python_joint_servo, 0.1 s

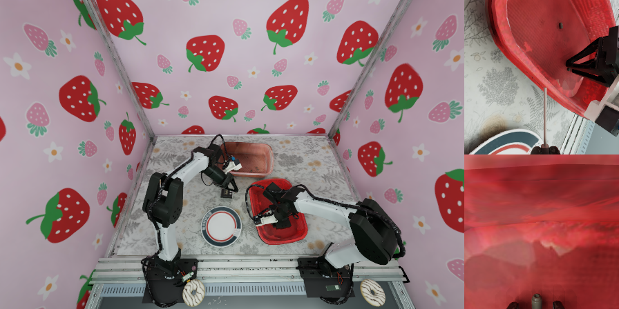R joints 42 85 47 -47 -7 -58, 170 -124 31, -3 13 -99, 98 19 0, 22. L joints -23 110 86 -65 49 17, 283 47 134, -29 -71 -64, -51 -45 73, 4. Camera -124 63 878, 63 0 -77, -1 -100 0
right.servo_j([0.740, 1.489, 0.818, -0.828, -0.115, -1.017])
right.gripper.move(0.022)
left.servo_j([-0.403, 1.920, 1.500, -1.137, 0.860, 0.294])
left.gripper.move(0.004)

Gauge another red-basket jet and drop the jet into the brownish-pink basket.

right.gripper.move(0.020)
left.gripper.move(0.000)
